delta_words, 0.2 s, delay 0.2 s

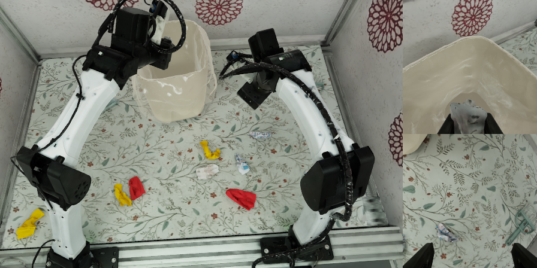R 153 690 473, -2 91 41, 67 -29 68, 76. L -102 598 550, 34 60 72, 91 -1 -42, 29. Camera 888, -1 90 43, 100 1 0

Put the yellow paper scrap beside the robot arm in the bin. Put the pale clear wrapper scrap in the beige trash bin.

R right 43 down 95 near 55 tipnear 19 ccw 34 tipright 7 open 1 L left 2 up 6 near 2 tipaway 1 ccw 1 open 43
